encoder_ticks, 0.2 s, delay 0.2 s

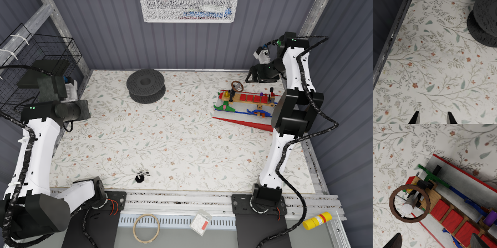R joints -10 122 125 -76 -26 -21, 473 -315 191, 33 38 -86, 30 -91 -29, 70. L joints 12 57 61 -54 0 -1, 266 360 226, 63 14 -76, 21 -98 0, 28. Camera -189 -47 818, 56 3 -83, 3 -100 -1
1933,3437,3465,1183,1750,1807,70,2180,2701,2745,1433,2047,2041,28

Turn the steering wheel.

1990,3389,3462,1186,1816,2116,70,2180,2701,2745,1433,2047,2041,28
